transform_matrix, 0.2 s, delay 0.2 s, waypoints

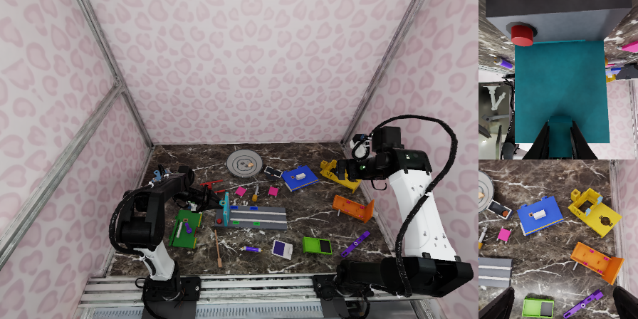R 301 -335 291, 51 0 -86, 0 -100 0, 95. L 280 138 113, -6 -86 -50, 100 -7 0, 22. Camera -140 64 874, 66 -1 -75, -2 -100 0
right matrix: 0.858 -0.005 0.514 0.301 -0.004 -1.000 -0.003 -0.335 0.514 0.000 -0.858 0.291; gripper: 0.095
left matrix: 0.040 0.997 -0.063 0.280 0.497 -0.075 -0.864 0.138 -0.867 0.003 -0.499 0.113; gripper: 0.022

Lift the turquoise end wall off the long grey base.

right matrix: 0.857 0.001 0.515 0.301 0.003 -1.000 -0.004 -0.335 0.515 0.005 -0.857 0.292
left matrix: 0.030 0.997 -0.072 0.280 0.498 -0.078 -0.864 0.138 -0.866 -0.010 -0.499 0.148; gripper: 0.000
